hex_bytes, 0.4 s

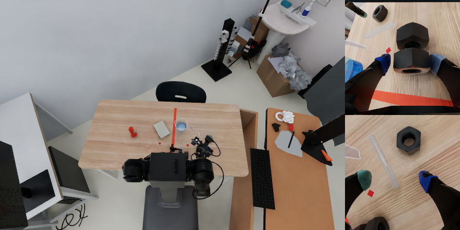R 190 1217 425, 22 79 58, 80 20 -57, 75. L 34 1259 357, 85 46 26, -3 53 -84, 62. Camera 1292, -2 88 47, 100 2 0

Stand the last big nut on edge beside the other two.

89F8A993667DA526FE3307EB7D967A8057BA85F558
